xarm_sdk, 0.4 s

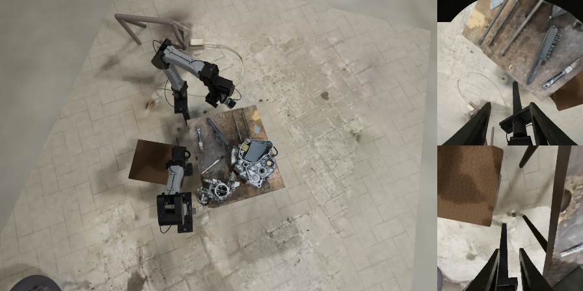R 16 -124 464, 7 3 -100, 100 4 7, 32. L 222 210 622, 15 -9 -98, -64 -77 -3, 64. Camera 180 -331 1798, 2 25 -97, 100 -7 0
right.set_servo_cartesian([16.2, -124.0, 463.8, 176.2, -1.4, 92.2])
right.set_gripper_position(292)
left.set_servo_cartesian([222.1, 209.9, 622.5, -178.4, -9.8, -40.1])
left.set_gripper_position(588)

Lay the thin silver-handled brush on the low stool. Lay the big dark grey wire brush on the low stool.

right.set_servo_cartesian([69.8, -97.9, 502.4, 176.1, -6.4, 69.9])
right.set_gripper_position(372)
left.set_servo_cartesian([207.3, 175.0, 581.9, -178.8, -4.6, -47.4])
left.set_gripper_position(517)
